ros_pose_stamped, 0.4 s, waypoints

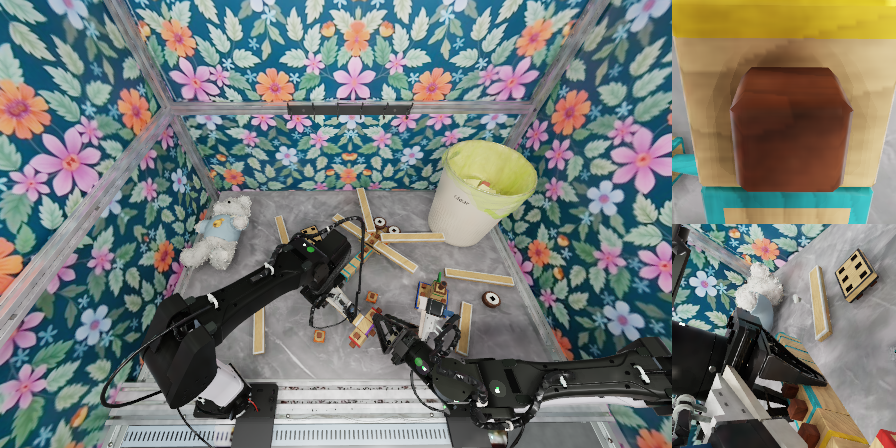R 136 -46 223, 78 59 -20, 23 -57 -79, 52. L 231 77 130, 8 -19 -98, -72 67 -19, 31. Camera -46 62 799, 62 0 -78, 0 -100 0
right_pose: {position: {x: 0.1360, y: -0.0462, z: 0.2227}, orientation: {x: -0.766, y: 0.112, z: -0.444, w: 0.452}}
right_gripper: {position: 0.0517}
left_pose: {position: {x: 0.2314, y: 0.0767, z: 0.1295}, orientation: {x: 0.394, y: -0.913, z: 0.104, w: 0.003}}
left_gripper: {position: 0.0312}

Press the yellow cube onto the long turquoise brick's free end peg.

right_pose: {position: {x: 0.1360, y: -0.0462, z: 0.2225}, orientation: {x: -0.766, y: 0.112, z: -0.444, w: 0.451}}
left_pose: {position: {x: 0.2043, y: 0.0663, z: 0.0503}, orientation: {x: 0.426, y: -0.905, z: -0.006, w: -0.005}}
left_gripper: {position: 0.0000}
